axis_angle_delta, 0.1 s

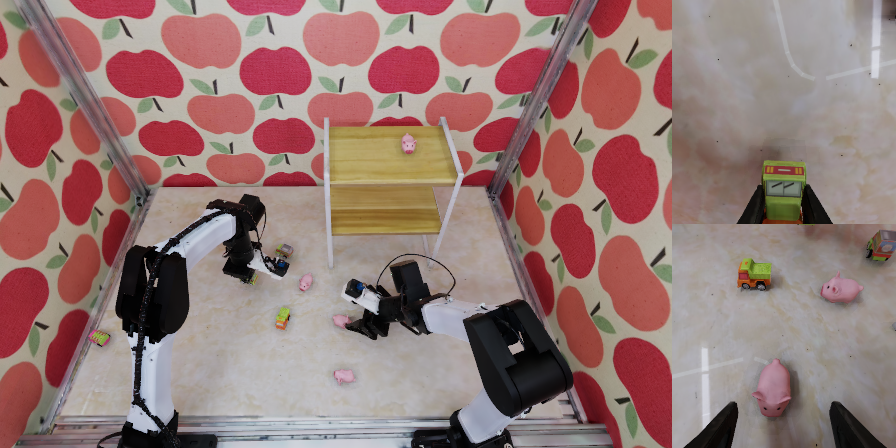R 283 -91 52, 21 75 -63, 96 -28 -1, 67. L 399 182 48, -1 2 -100, -97 25 1, 27. Camera -110 -40 890, 63 -1 -78, -2 -100 0

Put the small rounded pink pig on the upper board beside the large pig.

right position: 0.0 0.0 0.0; gripper: 6.8
left position: -0.4 -0.6 0.3; rotation: -0.64 0.02 -0.77 1.5; gripper: 2.2
